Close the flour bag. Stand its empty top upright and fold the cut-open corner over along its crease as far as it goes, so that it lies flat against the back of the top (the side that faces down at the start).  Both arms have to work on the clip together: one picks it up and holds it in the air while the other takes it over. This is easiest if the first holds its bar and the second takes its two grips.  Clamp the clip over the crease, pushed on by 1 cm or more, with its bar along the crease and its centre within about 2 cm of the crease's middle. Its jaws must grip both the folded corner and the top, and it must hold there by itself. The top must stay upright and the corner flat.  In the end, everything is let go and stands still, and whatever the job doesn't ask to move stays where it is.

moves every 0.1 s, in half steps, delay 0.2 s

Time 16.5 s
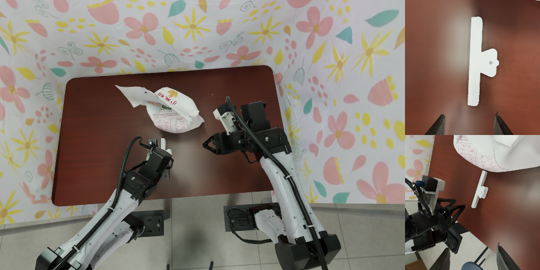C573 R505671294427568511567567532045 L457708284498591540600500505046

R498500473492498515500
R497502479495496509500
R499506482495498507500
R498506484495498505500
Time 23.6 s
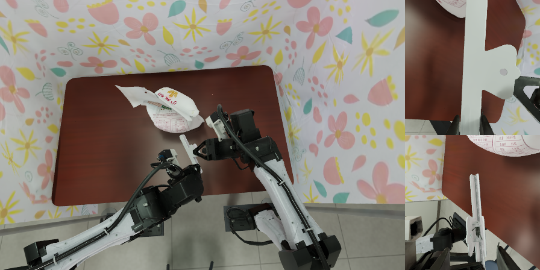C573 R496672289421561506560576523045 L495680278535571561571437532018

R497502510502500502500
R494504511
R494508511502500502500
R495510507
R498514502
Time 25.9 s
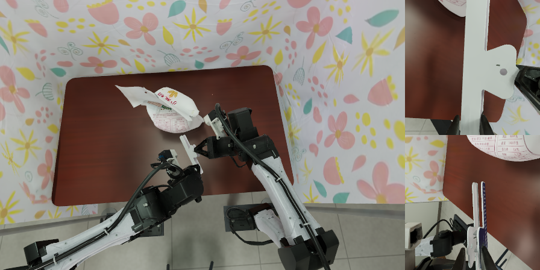C573 R494673291420560506559577524014 L495680277535572560571438533018

R501500504
hold
hold
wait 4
R502502502500500500521
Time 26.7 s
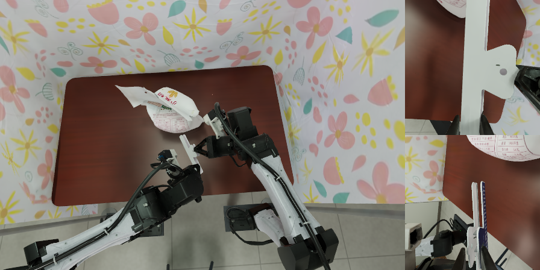C573 R494673292420560506560577524014 L495680277535571561571437533018

R502502502500500500521
R498498500500498502510
R497490495501498504500 L495508495
R497488493503498507500 L495508495
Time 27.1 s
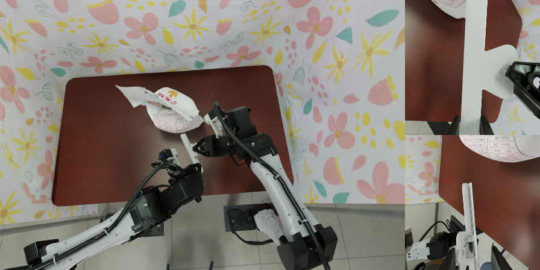C573 R495675293422562507562575522034 L495679278536570562570436531018

R497488493501498506500 L495506495
R493494493 L496504497
R489498492501498504500
R485504492
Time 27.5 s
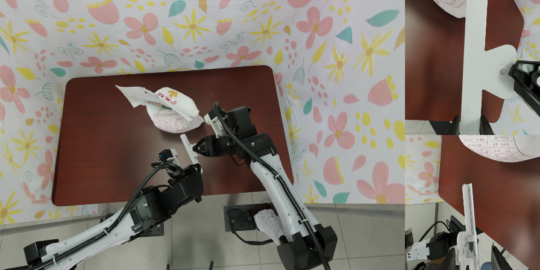C573 R495675293422562507562575522034 L495680278536571561571437531018

R485510490
R492510489
R497508492
R501506494
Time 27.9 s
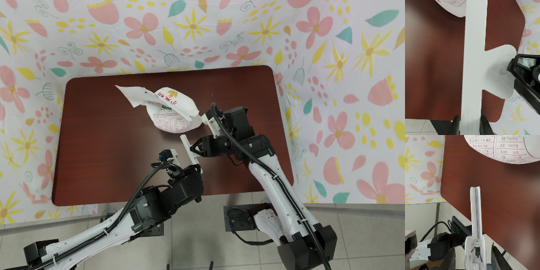C573 R492675292421561507561576524034 L495680277536571561571437532018

R501506494
R501506494
R501506494
R501504496
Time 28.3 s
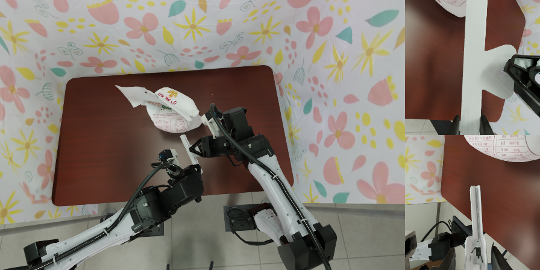C573 R492675292421561506561576523034 L495680277536571561571437532018

hold
hold
hold
hold
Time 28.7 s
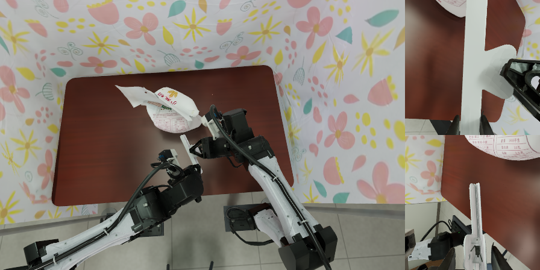C573 R492676291421561506560576523034 L495680277536571561571437532018

hold
R500500500502500500477
R500500500502500500477
R502500500500500500489
R500498500498500502493
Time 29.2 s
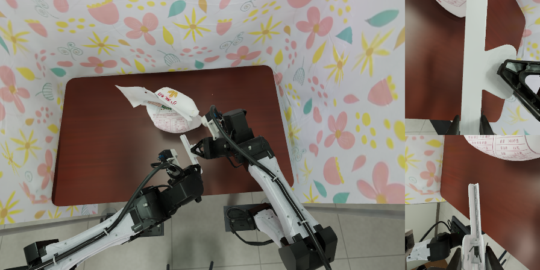C573 R492676291421561507561576524021 L495680277536571560571437532018

R500498500498500502493
R500498500500500502493
R500498500500500502504
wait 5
R498498500498498502490 L502500502500498500522
L502500502500498500522
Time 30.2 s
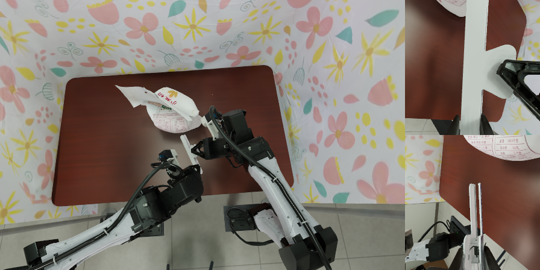C573 R492676291422562507561575524019 L495680277536572560572438532018

R496496497497498504486 L500500502500498500518
R500500500500500500489 L498504500
R501504504500502498491
R503504505500502498491
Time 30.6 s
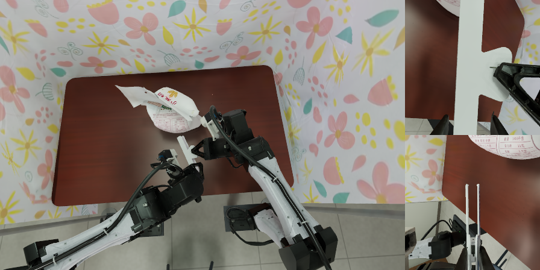C573 R492675291420560506559577524010 L495680278536571561570436533039

R503504505501502496491
R501504504 L494498497
R503504505 L489490494
R501504504 L477478491
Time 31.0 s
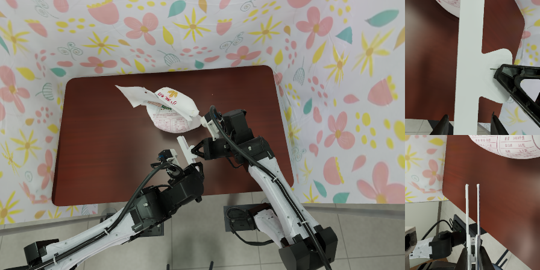C573 R492675291420560506559577524010 L495680278535571561570437533039

R501504504 L467464487
R499496508507498495491 L442454482
R494490513511496492491 L423452477503504496500
R486472526523490483491 L397464473
